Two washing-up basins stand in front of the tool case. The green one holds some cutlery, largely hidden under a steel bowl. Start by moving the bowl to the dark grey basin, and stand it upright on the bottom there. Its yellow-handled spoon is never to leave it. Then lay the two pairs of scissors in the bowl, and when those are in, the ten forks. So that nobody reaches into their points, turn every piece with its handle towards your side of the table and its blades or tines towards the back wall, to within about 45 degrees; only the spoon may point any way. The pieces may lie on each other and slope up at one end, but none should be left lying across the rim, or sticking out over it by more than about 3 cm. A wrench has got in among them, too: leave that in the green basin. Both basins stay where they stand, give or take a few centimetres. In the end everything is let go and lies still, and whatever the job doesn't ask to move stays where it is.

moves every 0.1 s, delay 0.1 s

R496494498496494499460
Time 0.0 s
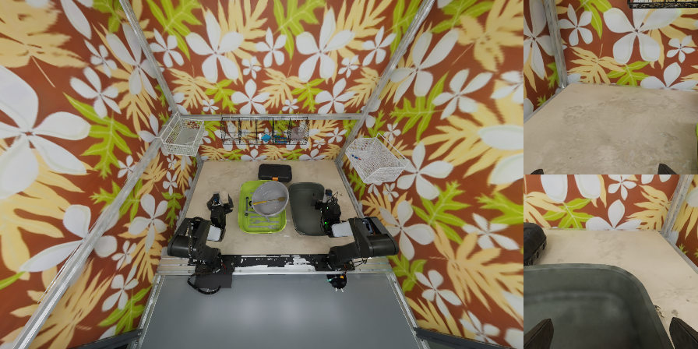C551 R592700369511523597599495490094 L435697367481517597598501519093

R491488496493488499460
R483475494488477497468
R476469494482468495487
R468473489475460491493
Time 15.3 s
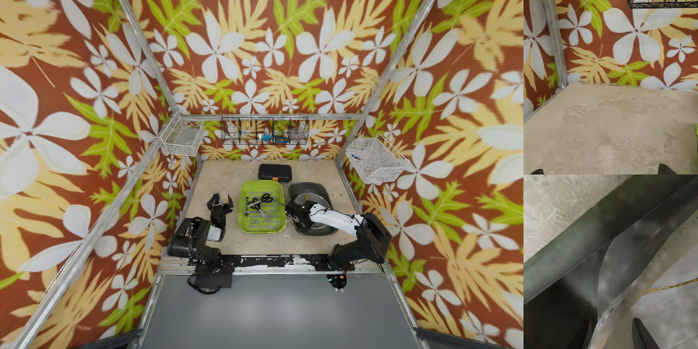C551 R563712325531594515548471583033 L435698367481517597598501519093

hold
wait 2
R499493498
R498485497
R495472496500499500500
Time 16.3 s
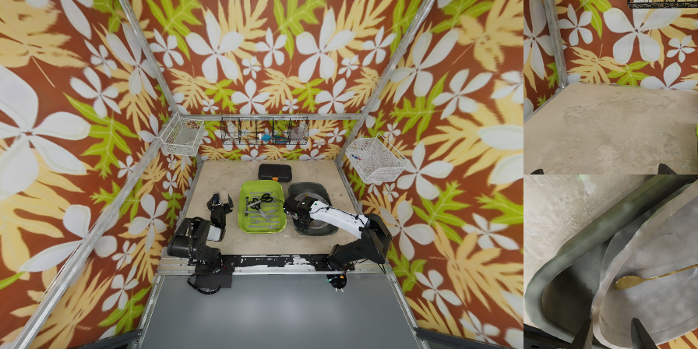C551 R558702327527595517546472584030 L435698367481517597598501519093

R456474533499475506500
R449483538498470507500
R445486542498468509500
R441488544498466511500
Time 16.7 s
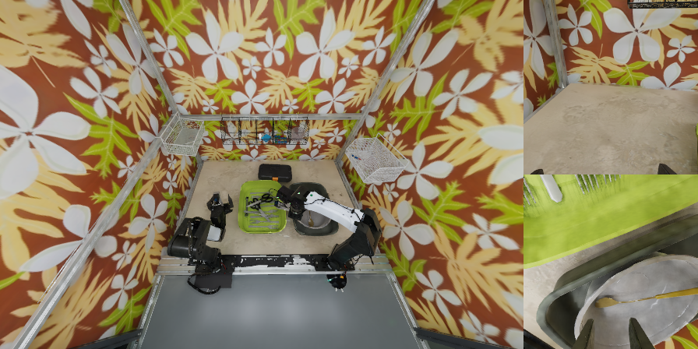C551 R543694338515597521528475593028 L435698367481517597598501519093

R437491546498465513500
R434497544497462514500
R433501543496461515500
R435505540495461515500
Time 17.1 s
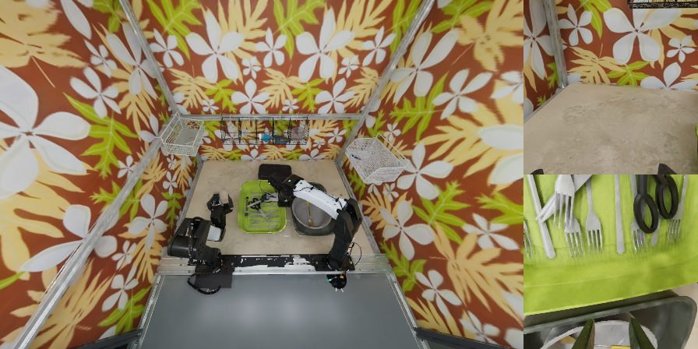C551 R525693353497598520500480598028 L435698367481517597598501519093

R436507537494461515500
R447508527494465513500
R459508517493470510500
R478505503494480506500
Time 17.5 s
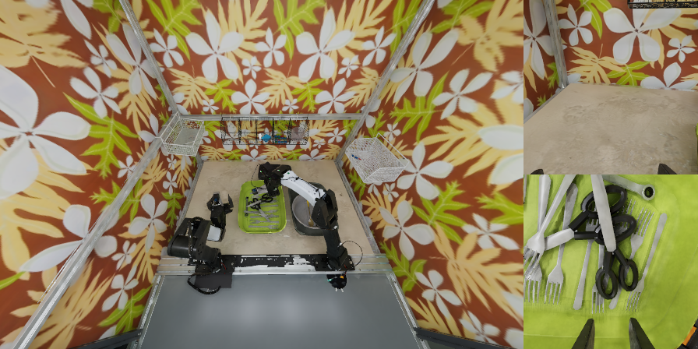C551 R506696368478597512470482594028 L435698367481517597598501519093

R490501495495488503500
R498499491496493502500
R498498493497496501500
R498497496498498502500
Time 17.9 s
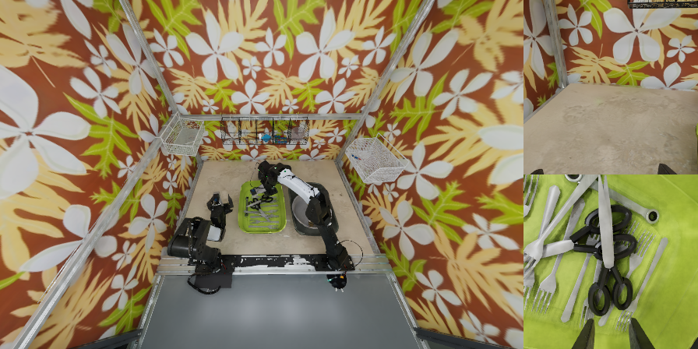C551 R503697368475597505458485590028 L435698367481517597598501519093

R498497497
R498499498
hold
hold
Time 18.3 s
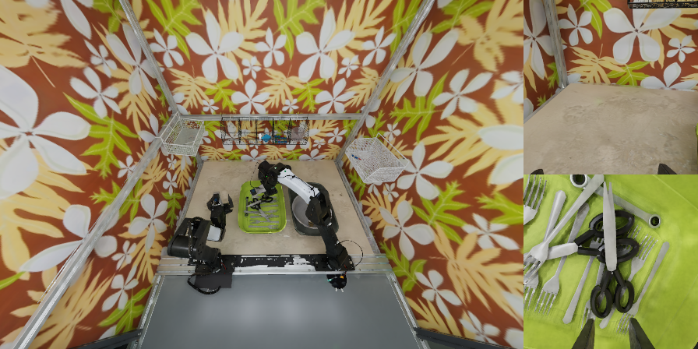C551 R502697367473596503457485589028 L435698367481517597598501519093

hold
hold
hold
R497511502500498500512
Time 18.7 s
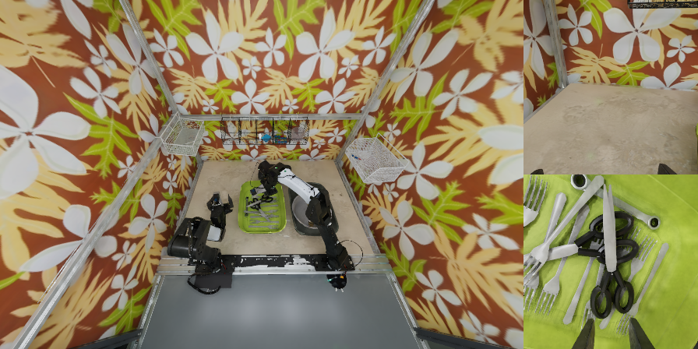C551 R502697367473596503457485589028 L435698367481517597598501519093

R494522502500496500512
R490537503500494500507
R487550503500493499500
R487549502500495499500
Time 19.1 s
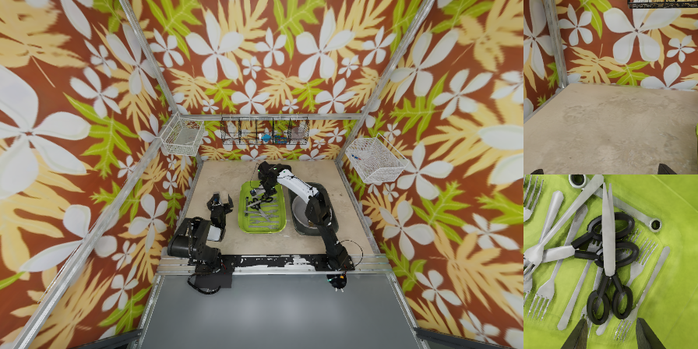C551 R501701368472596502455485588040 L435698367481517597598501519093

R487541502501496500500
R489527502
R489519501
R490518498
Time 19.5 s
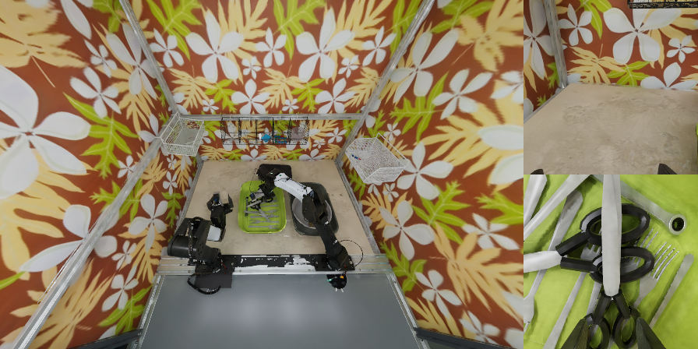C551 R499712370473596501453486587040 L435698367481517597598501519093

R491521496
R493523494
R493524494
R495521494
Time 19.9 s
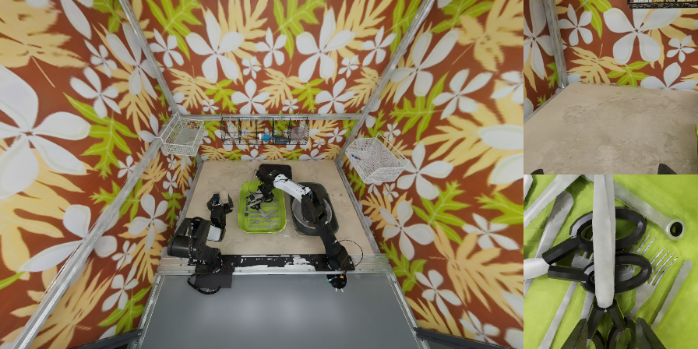C551 R498715370472596502452484586040 L435698367481517597598501519093

R496518495
R497515494
R497513494
R497511494
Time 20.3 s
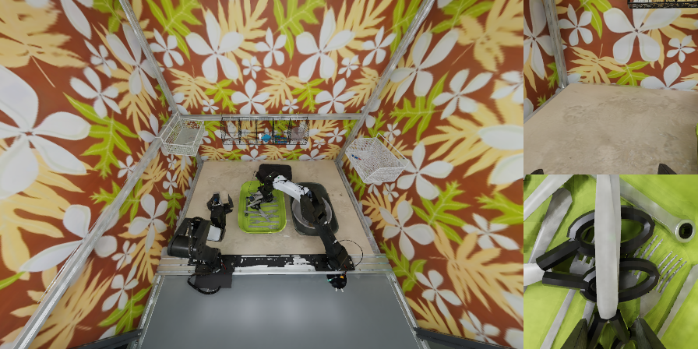C551 R497717370472596502452484586040 L435698367481517597598501519093

R497510495
R497510495
R497510494
R498509495
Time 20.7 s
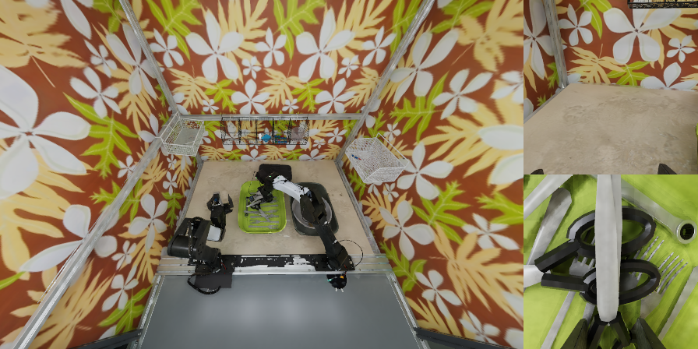C551 R497718370472596502452484586040 L435698367481517597598501519093

R499507496
R500503500
R501502501
R501502501
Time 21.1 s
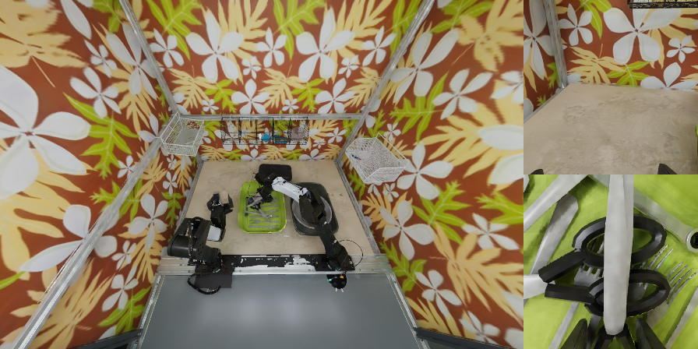C551 R496719369472596501451485586040 L435698367481517597598501519093

R501502501
R501502501
R501502501
R501502501
R501502501
R501502501
R501502501
R501502501
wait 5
R501501500500500499460
R501501500500500499460
R500500500500500500470
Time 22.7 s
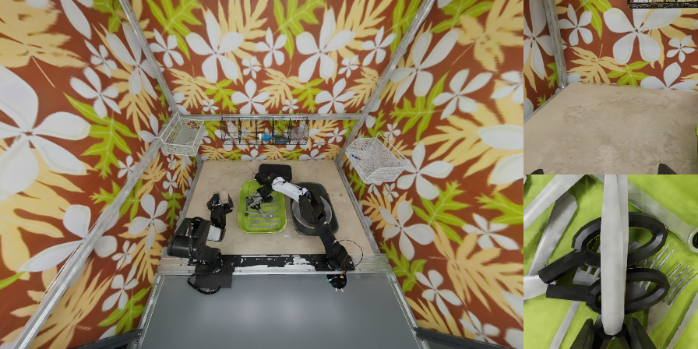C551 R496720369473596501451485586030 L435698367481517597598501519093

R500499499499500500470
R500498499499500500470
R500492499
R500487499
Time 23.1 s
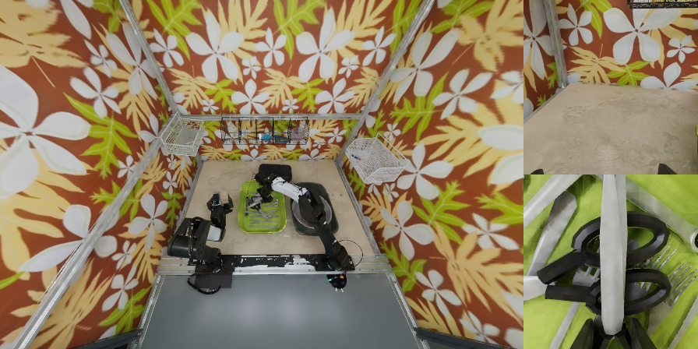C551 R496720369473596501451485586030 L435698367481517597598501519093

R502471499
R504456499
R507437499
R509425499502500503490
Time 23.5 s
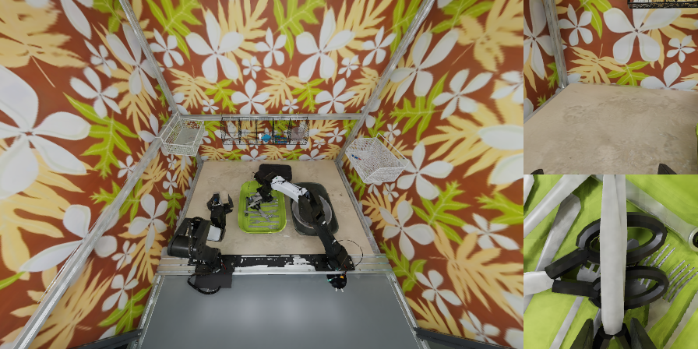C551 R496717368475597500451488586030 L435698367481517597598501519093

R512429497
R515437495
R513453493
R509467492
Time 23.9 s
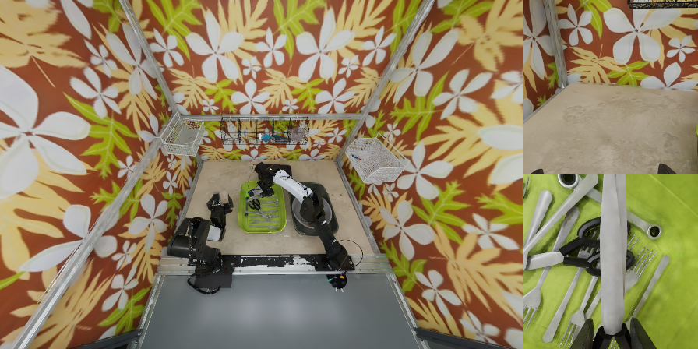C551 R498701370473596502452485587030 L435698367481517597598501519093

R507479492
R504480494
R502479496501498502490
R501479497502498503490
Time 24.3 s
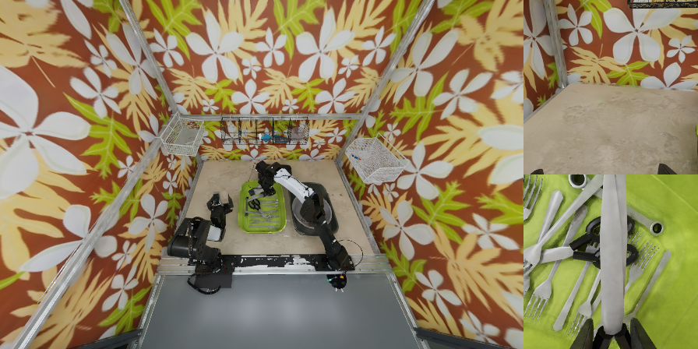C551 R499700369475597500452488587030 L435698367481517597598501519093

R500480499502498503490
R500485499502499503490
R500485499502499503490
R500488499
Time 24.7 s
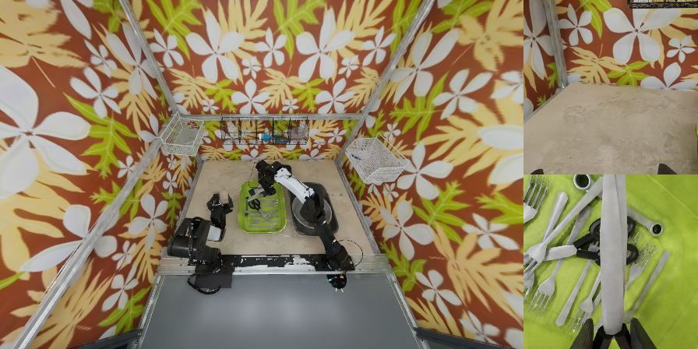C551 R500698368475597500451488586030 L435698367481517597598501519093

R500488500
R500492500
R500498500
hold
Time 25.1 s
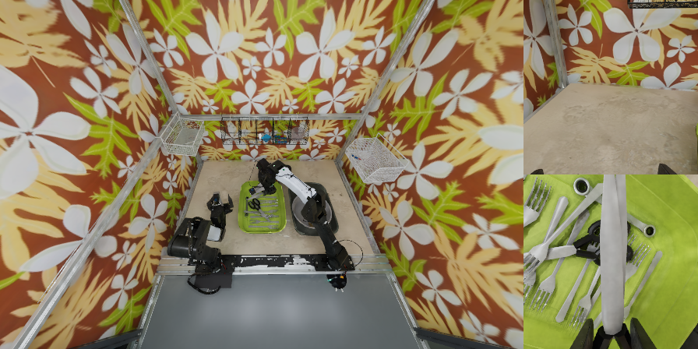C551 R500694368473596501451485586030 L435698367481517597598501519093

R500502500
R500502500
R500503500
R500502500
R500502500
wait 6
R510501501499507499490
R520500501499514498490
R538496503499527497490
R550487509502537498490
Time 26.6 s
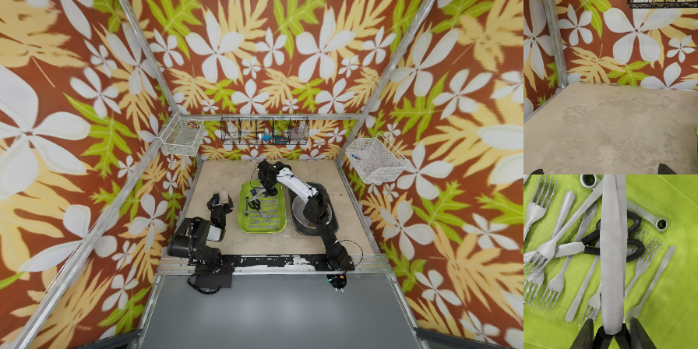C551 R504697366476597499456490589030 L435698367481517597598501519093

R558483510503545498490
R561484511503549497490
R560489507501551496490
R560495502499552496490
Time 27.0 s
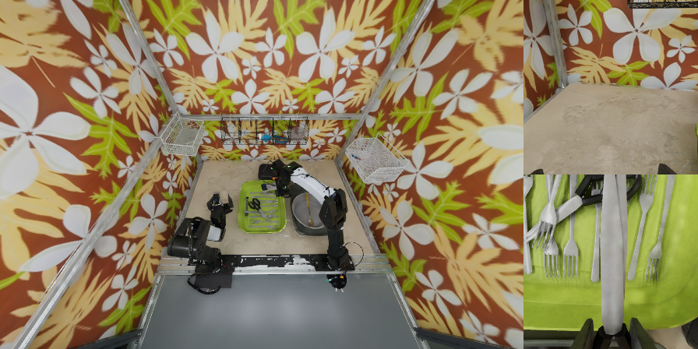C551 R523693366481598507495492600030 L435698367481517597598501519093

R561499496498553496490
R561499491498553496490
R559498488498553497490
R557498485498553498490
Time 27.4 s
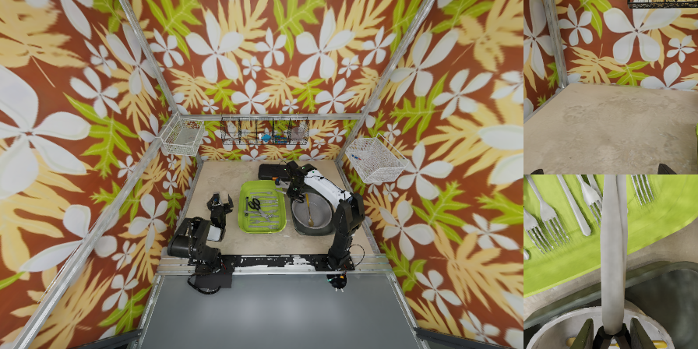C551 R543693362490599510544495590030 L435698367481517597598501519093

R555500482497553498490
R554502479496553499490
R550504476496553499490
R549506471495553499490
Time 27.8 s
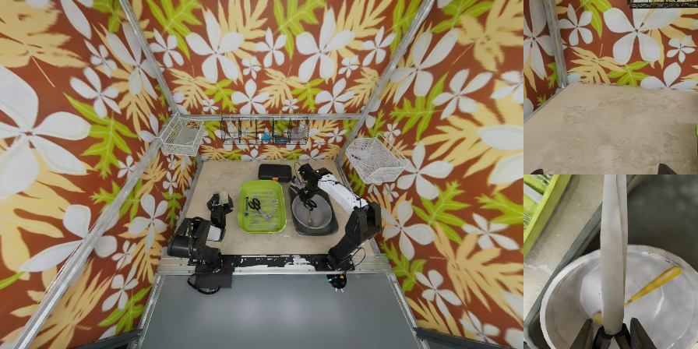C551 R561692356495599510583498556030 L435698367481517597598501519093

R542513473495547499490
R536519475495542500490
R525532483496530499490
R515542492499521499490
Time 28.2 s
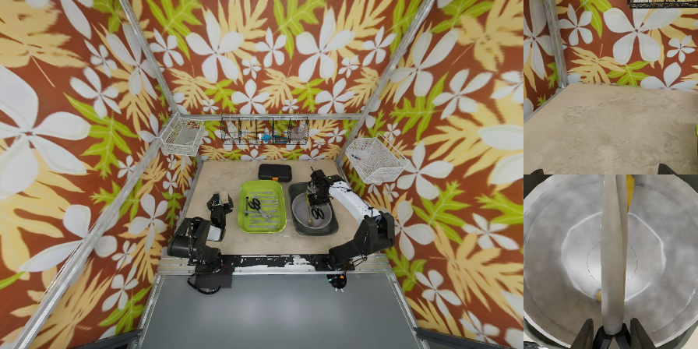C551 R574697346498600505599501514030 L435698367481517597598501519093

R506544502501512499490
R503541508503507499490
R501529513504505499490
R501524512503503499490
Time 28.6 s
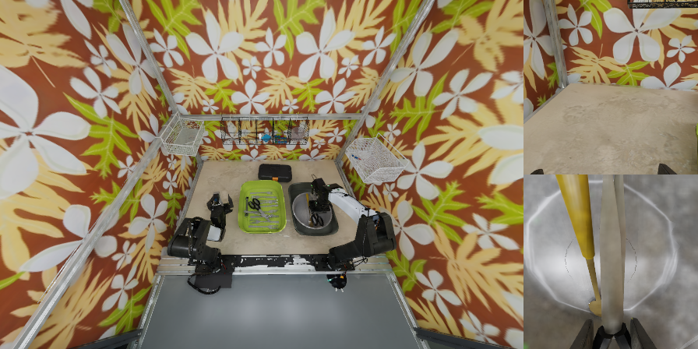C551 R576709342499600504600501502030 L435698367481517597598501519093

R502517507500503498490
R502511505
R503507504500502498514
R503507502499502498510
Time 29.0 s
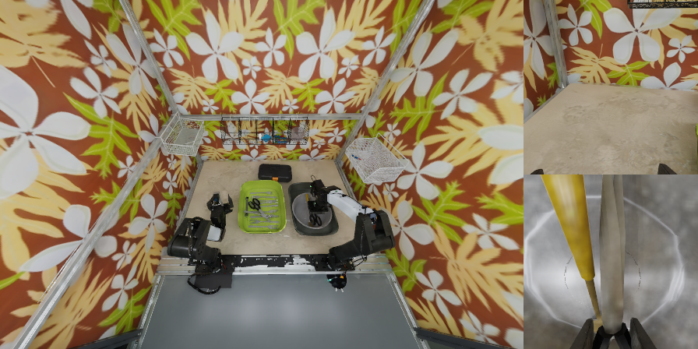C551 R576712344498600506600502501030 L435698367481517597598501519093

R504507500498502498509
R504507500498502498500
R504507500498501498500
R503506499498501498500
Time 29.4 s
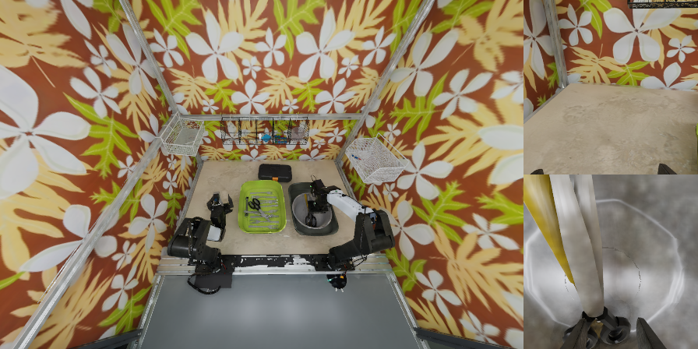C551 R576712345498600507600502500040 L435698367481517597598501519093

R503506499
R503506499
R503506499
R503506499
R503506499
R503506499
R503506499
R503506499
R503497499 L503494499497506500460
R503488499 L505487499494512499460
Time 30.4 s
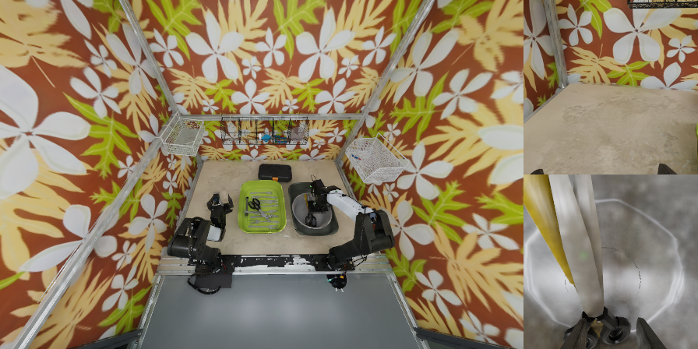C551 R576713345498600507600502500040 L435698367481517597598501519084

R504471499 L512477497488523499460
R503454501 L520476498482533500476
R509444495503499498494 L536492495473542503486
R516441485505499498494 L550512489466548505500
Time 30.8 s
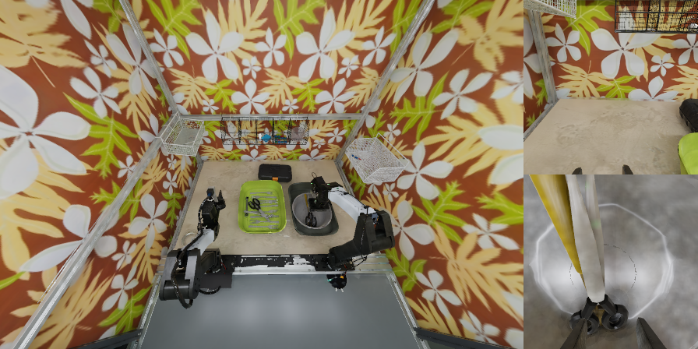C551 R576705346498600506600502499039 L434681368497516599600502503033

R530444469509497498500 L563530483462551507500
R539446461513494498500 L567533477465551508500
R543452457516492498500 L565531472469550510500
R542461454515490498500 L562526468473549512500
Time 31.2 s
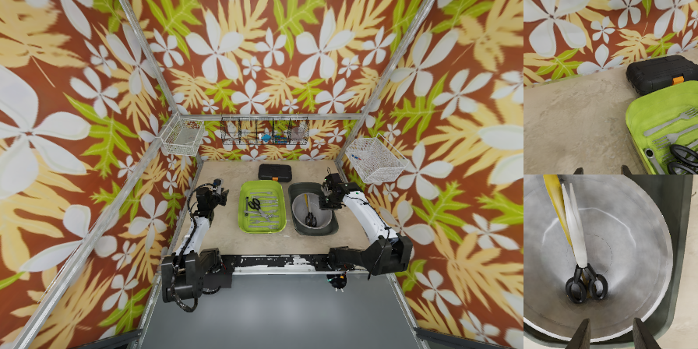C551 R586687340499598521600502497035 L448683369535545582591504459032

R532473460510488499500 L555521466477549514500
R522481468507487499500 L548518464480548516500
R506491481503486500500 L540518462483548518500
R497495490502487501500 L534518460484548519500
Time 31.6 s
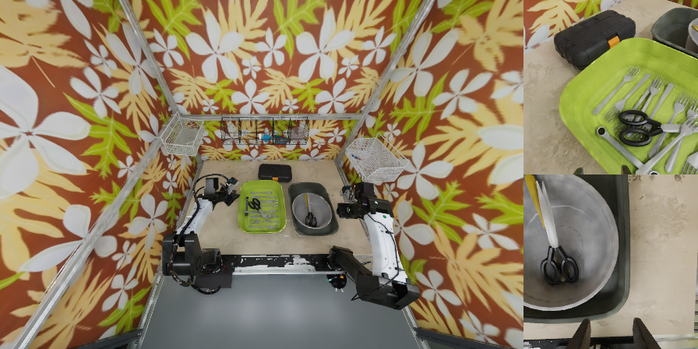C551 R599678328501594535600500497035 L465689364556567548562503422032

R492498497501489501500 L527517461487548520500
R493498498501493501500 L521517462489547521500
R495498498501495501500 L514517465492545522500
R495498498501496501500 L509517468493543523500
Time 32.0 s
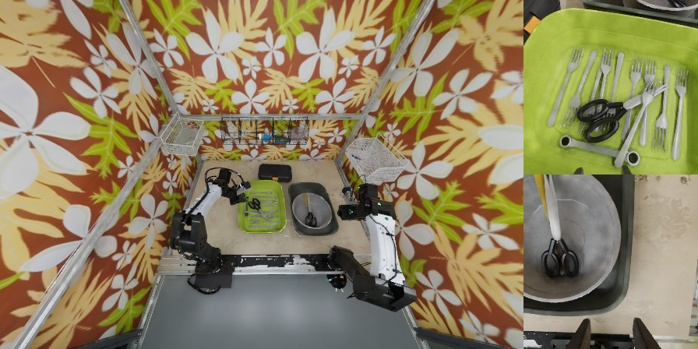C551 R599677327498594535600500504035 L475693358555582514519504402032

R496498499501497501500 L504514473495536520500
R498498499 L500511477496530517500
L496507480496520511500
L494503485496512507500
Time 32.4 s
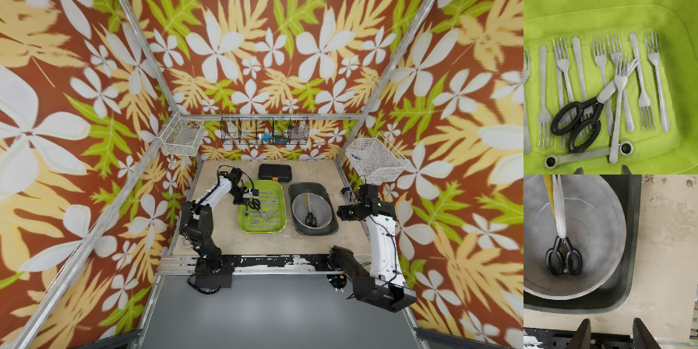C551 R598677327496594535600501508035 L479698354541591497484504401032

L495501487495506504500
L497500489495503502500
L499499490495502501500
L499499490495502501500
